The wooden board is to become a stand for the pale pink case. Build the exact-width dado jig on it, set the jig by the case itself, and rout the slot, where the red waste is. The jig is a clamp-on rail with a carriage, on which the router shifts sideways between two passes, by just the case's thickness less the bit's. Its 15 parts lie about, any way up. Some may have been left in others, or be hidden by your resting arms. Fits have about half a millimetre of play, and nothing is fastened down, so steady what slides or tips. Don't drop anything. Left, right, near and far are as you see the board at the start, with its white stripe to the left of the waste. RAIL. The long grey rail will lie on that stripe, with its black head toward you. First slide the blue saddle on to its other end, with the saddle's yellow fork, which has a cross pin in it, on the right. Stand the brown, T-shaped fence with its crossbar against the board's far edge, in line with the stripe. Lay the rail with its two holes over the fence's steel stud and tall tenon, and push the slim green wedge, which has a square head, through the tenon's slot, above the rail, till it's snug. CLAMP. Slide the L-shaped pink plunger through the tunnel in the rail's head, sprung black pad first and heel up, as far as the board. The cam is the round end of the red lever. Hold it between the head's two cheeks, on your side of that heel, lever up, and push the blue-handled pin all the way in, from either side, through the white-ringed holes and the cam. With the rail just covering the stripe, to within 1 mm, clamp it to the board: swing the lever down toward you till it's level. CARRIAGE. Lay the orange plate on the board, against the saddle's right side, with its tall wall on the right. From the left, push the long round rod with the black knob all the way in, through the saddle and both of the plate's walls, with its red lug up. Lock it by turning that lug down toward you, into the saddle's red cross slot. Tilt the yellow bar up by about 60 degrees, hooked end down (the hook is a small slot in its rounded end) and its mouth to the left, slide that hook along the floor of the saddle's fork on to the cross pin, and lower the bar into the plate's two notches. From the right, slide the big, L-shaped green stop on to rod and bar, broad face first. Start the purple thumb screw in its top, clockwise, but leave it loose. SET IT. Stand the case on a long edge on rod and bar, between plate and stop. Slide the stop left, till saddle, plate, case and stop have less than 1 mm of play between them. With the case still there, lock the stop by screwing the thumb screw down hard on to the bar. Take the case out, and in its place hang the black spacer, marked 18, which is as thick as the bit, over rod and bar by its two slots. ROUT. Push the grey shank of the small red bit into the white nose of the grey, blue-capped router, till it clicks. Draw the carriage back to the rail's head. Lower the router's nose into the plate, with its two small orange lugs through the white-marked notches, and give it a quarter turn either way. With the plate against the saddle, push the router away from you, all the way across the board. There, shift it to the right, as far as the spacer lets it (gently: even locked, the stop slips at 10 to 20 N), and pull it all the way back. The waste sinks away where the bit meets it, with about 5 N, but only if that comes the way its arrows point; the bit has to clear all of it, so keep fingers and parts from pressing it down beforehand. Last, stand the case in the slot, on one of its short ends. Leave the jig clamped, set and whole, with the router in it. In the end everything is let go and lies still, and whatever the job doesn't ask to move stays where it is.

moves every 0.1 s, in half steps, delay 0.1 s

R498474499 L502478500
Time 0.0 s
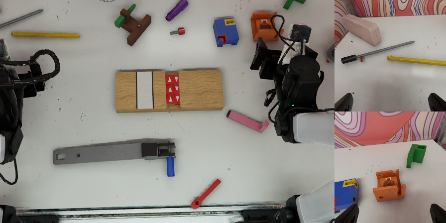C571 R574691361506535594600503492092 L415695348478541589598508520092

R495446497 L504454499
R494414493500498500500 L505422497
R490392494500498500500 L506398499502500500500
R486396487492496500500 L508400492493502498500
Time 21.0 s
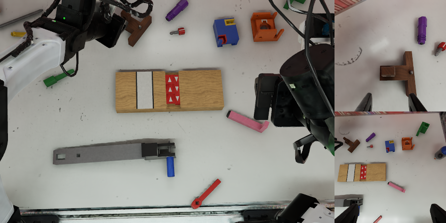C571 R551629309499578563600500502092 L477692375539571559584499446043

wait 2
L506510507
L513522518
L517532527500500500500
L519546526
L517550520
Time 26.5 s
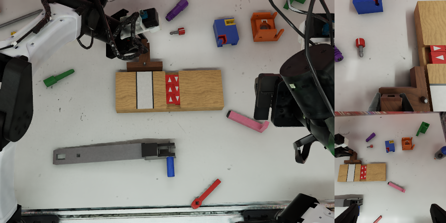C571 R551629309499578563600500502092 L495699360570571505506500400022

hold
hold
hold
hold
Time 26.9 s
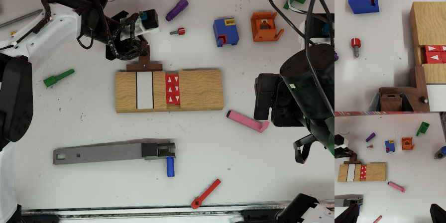C571 R551629309499578563600500502092 L495699359570571503505498400022

hold
L496500507502498500490
L491502513504498499490
L492502510
L498502507
L498502507
L498502507
L498502507
L498502507
L498502507
L497502505
L497502503
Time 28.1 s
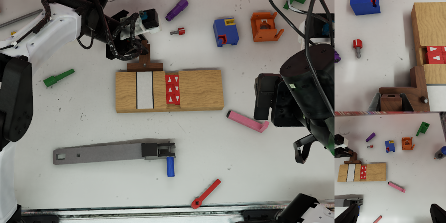C571 R551629309499578563600500502092 L495699359570571504505500400022

L496504501
L498504499
hold
hold
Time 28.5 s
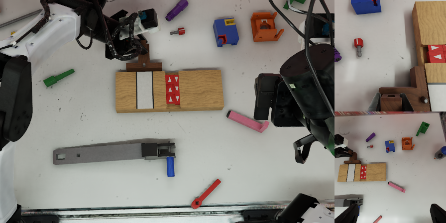C571 R551629309499578563600500502092 L494699360570571504506500400022

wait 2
L500504500
L500508498
L499512496
L501516496
L504510493
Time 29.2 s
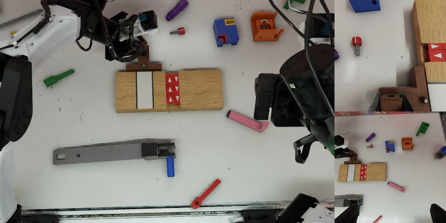C571 R551629309499578563600500502092 L494701359570571504506500400022

L508506492501502498490
L508502492
L507502494
L505502495
